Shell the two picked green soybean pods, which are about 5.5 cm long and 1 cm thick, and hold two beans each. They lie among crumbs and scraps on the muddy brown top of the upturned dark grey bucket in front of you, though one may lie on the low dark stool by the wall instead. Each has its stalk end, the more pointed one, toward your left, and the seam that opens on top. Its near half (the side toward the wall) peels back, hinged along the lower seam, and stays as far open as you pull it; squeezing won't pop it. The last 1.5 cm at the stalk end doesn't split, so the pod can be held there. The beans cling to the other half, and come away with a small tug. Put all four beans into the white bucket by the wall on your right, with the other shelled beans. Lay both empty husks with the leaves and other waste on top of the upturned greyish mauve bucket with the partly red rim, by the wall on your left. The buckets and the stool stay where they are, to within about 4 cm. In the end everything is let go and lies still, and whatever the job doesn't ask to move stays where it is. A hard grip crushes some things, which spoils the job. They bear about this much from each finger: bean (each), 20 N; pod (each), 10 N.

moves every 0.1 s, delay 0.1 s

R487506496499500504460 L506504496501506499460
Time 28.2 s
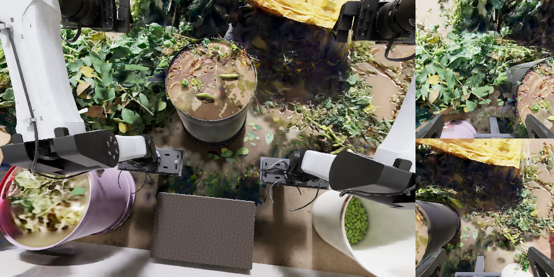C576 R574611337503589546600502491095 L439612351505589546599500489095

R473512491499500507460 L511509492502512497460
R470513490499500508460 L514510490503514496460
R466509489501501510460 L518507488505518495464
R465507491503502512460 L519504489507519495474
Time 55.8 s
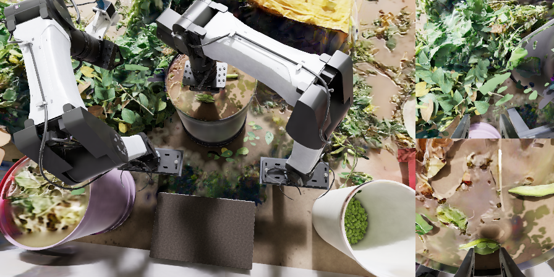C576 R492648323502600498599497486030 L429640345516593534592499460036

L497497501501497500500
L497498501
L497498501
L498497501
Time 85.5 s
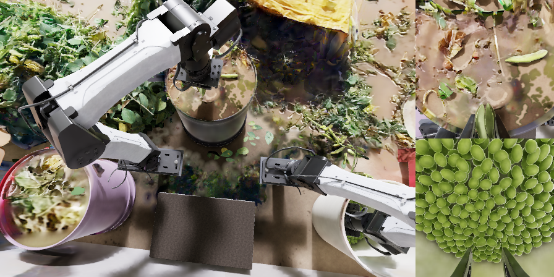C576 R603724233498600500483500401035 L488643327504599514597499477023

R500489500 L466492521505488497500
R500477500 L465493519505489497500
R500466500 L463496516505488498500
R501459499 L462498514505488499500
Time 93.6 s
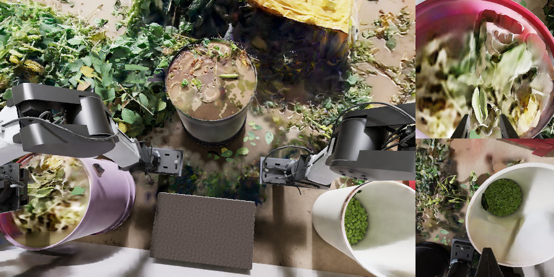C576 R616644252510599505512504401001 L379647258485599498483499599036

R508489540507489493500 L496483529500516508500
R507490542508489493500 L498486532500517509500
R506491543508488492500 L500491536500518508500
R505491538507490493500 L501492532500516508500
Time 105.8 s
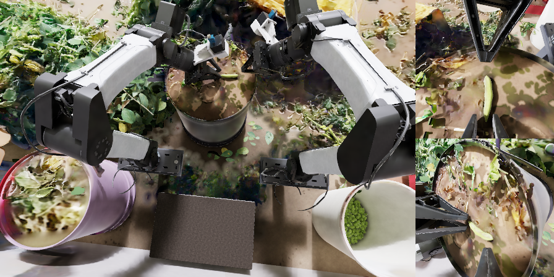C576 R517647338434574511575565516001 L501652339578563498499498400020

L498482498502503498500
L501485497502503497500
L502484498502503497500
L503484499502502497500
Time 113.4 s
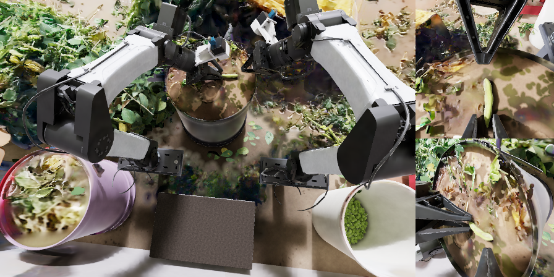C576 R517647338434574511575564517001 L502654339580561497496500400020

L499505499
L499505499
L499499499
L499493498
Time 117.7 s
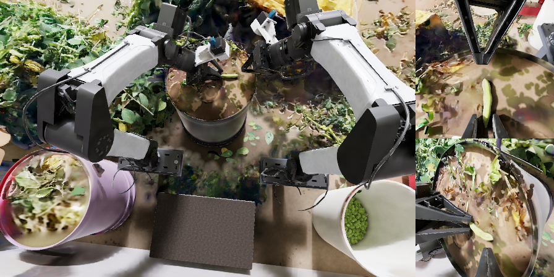C576 R517647338434574511575564517001 L502654338580560496495499400020

L499505500
L500501500
L501497500
L503495500
L504493500
L505494500
L505495500
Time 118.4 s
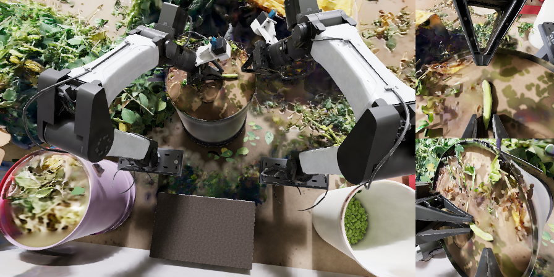C576 R517647338434574511575564517001 L503654338579561496495500400020

L504497501
L503500501
L501502501
L499505500
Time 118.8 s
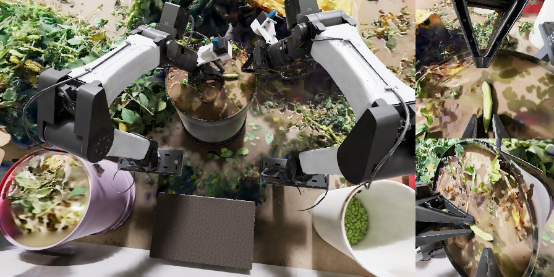C576 R517647338434574511575564517001 L503654338579561496495500400020

L499505500
L499505500
L499505499
L498505499
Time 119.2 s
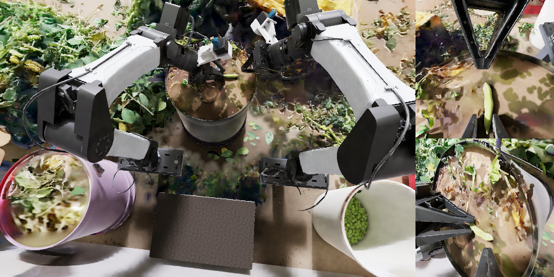C576 R517647338434574511575564517001 L504654339579561496495501400020

L498505499
L499505499
L499505498
L499505498
L498505499
L498503499
L497501499
L497499498
L497497498
L498499498
L498500499
L498500499
L498500499
L498500499
L498500499
L498500498
L498500498
L498500498
L498500498
L498498498
L498495499
L498494499
L498492499
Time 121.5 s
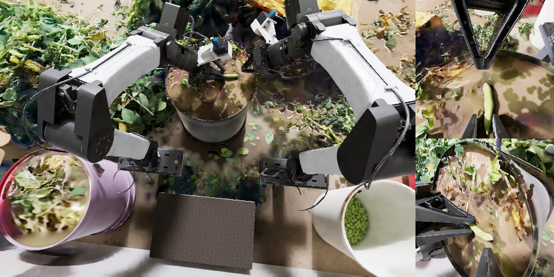C576 R517647338434574511575564517001 L504654339579561496495501400020

L499494499
L500496500
L500496500
L500496500
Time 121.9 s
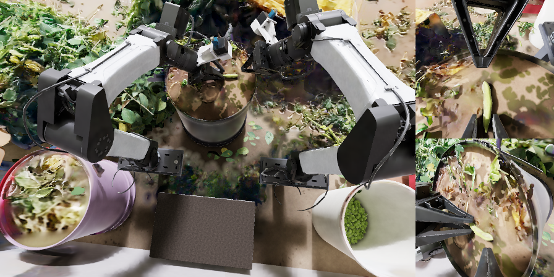C576 R517647338434574511575564517001 L503654338579562496495500400020

L500496500
L500496500
L500496500
L500496500
L500496500
L500496500
L500496500
L500496501
L501496501
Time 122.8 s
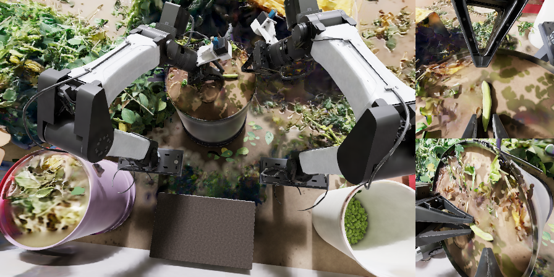C576 R517647338434574511575564517001 L503654338578562496495499400020

L501496501
L501497502
L501497502
L501497502
L501497501
L501497501
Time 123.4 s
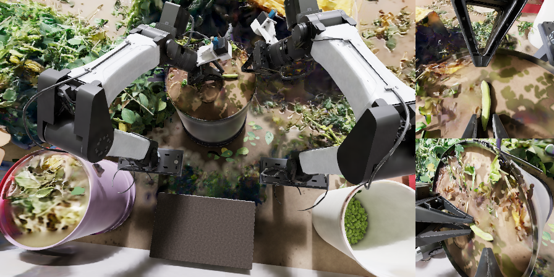C576 R517647338434574511575564517001 L503654338578562495495499400020

L501497501
L501497501
L501497501
L501498501
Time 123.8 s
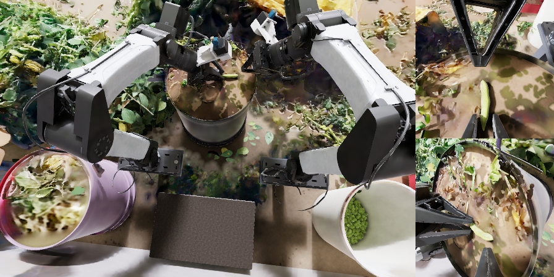C576 R517647338434574511575564517001 L503653338578562495495498400020

L501498501
L501499501
L501499501
hold
R497500500 L501500501
R494501500 L501501501
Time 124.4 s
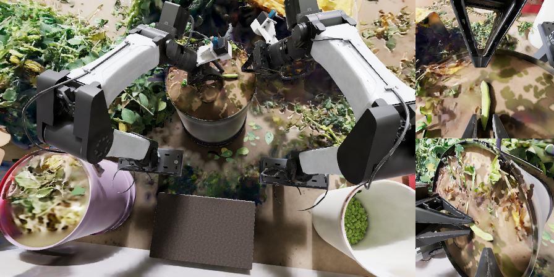C576 R517647338434574511575564517001 L503653338578562496495499400020

R494501500
R494502501 L500503500
R494503501 L500504499
R495503501 L500504499
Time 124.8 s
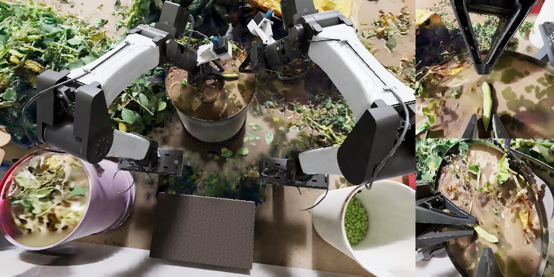C576 R515646338433574510574565518001 L503653338579562496495500400020

R497503500 L500504498
R500504500 L500504498
R501504500 L500505497
R501504500 L500505497
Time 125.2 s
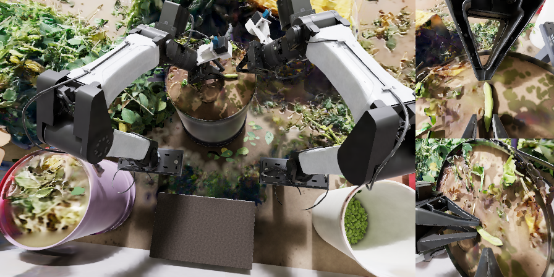C576 R514646338433573511574565518001 L503653339579562497495501400020

R501504499 L500505497
R501504499 L499505497
R501503499 L499505497
L499505497
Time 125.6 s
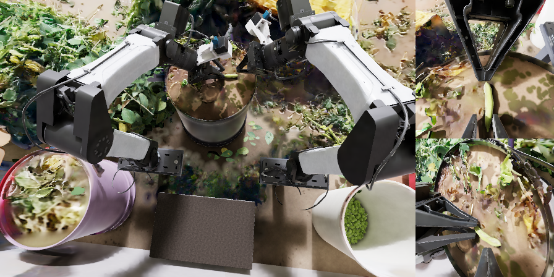C576 R514647338434574511575564517001 L503653339579561497495501400020

L500504498
L500503499
hold
hold
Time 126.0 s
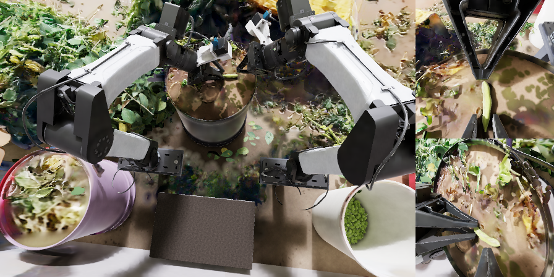C576 R514647338434574511575564517001 L503654338579562496495500400020

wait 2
L499501500
L499500500
R497500499 L499500500499499500486
R493501499500501501500 L499500500499499500486
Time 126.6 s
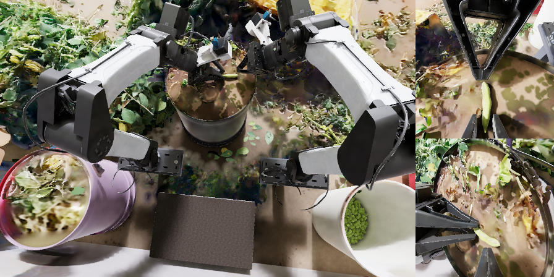C576 R514647338434574511575564517001 L504654338579561496495500400015

R491501500 L499500500494499500495
R490500501 L499501500489499500500
R493498503 L499500501488499500500
R493499503502502500500 L499501500486500501500
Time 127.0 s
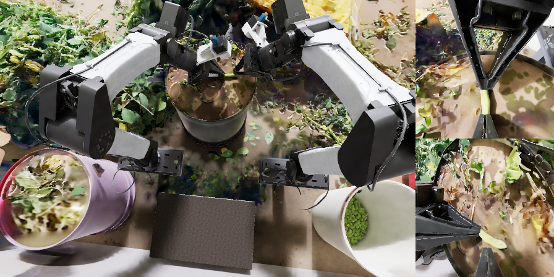C576 R511648338433574510574565516001 L504653338580560492495494400004

R493500502 L498501499485500501500
R494500502 L498501499487500502500
R496498503 L498502498492500502500
R499497503 L498502498497500502500
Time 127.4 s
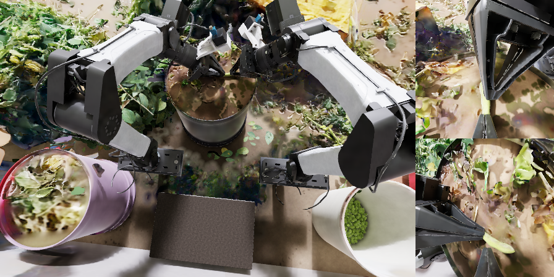C576 R509649338434574511575565516001 L504653339580557485495480402003

R499498502 L498502499
R499498502 L498502499
R499498501 L498502499
R500498501 L498502499
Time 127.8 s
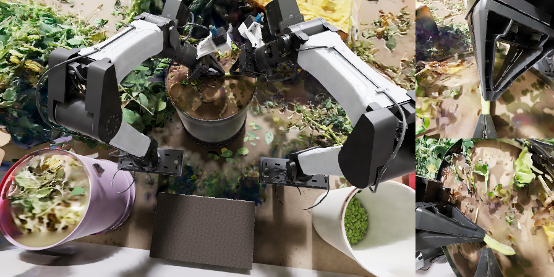C576 R509648338434574512575564515001 L504653339580557484495480402003

L498501499
L498502499
L499502499
hold
